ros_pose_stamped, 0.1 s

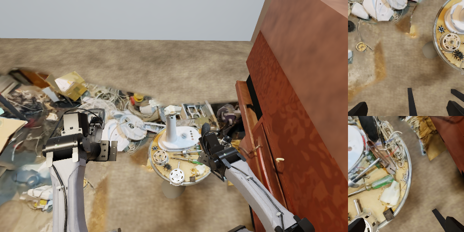R 292 -176 185, 45 -22 -86, -53 -84 -6, 92. L 272 273 311, 46 -2 -89, 0 -100 2, 92. Camera -62 26 893, 66 -3 -75, -2 -100 2
right_pose: {position: {x: 0.2917, y: -0.1763, z: 0.1855}, orientation: {x: 0.925, y: -0.276, z: 0.256, w: 0.042}}
right_gripper: {position: 0.0920}
left_pose: {position: {x: 0.2718, y: 0.2732, z: 0.3111}, orientation: {x: 0.971, y: 0.004, z: 0.239, w: 0.010}}
left_gripper: {position: 0.0920}

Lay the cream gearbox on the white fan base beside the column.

right_pose: {position: {x: 0.2991, y: -0.1626, z: 0.1590}, orientation: {x: 0.883, y: -0.371, z: 0.278, w: 0.065}}
